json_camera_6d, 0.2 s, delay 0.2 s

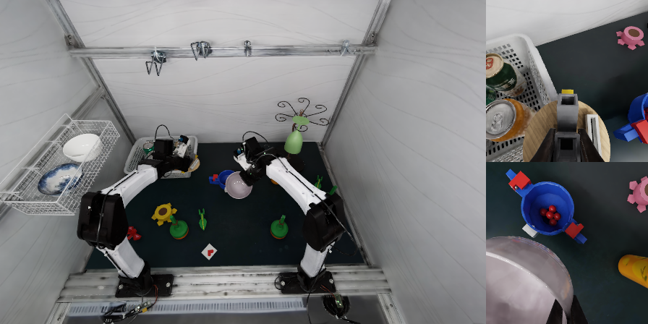R 25 68 847, -21 31 93, 77 -52 35, 5. L -257 -11 936, 30 -12 95, 92 31 -25, 20. Camera 882, 0 -65 -76
{"right": {"position": [0.025, 0.068, 0.847], "rotation": [-0.596, -0.793, 0.129, 0.774, -0.525, 0.354], "gripper": 0.005}, "left": {"position": [-0.257, -0.011, 0.936], "rotation": [0.260, -0.945, -0.199, 0.918, 0.306, -0.253], "gripper": 0.020}}

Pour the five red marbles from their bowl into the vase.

{"right": {"position": [0.077, 0.193, 0.833], "rotation": [-0.705, -0.579, 0.410, 0.692, -0.432, 0.579], "gripper": 0.000}, "left": {"position": [-0.257, -0.011, 0.936], "rotation": [0.260, -0.945, -0.199, 0.918, 0.306, -0.252], "gripper": 0.000}}
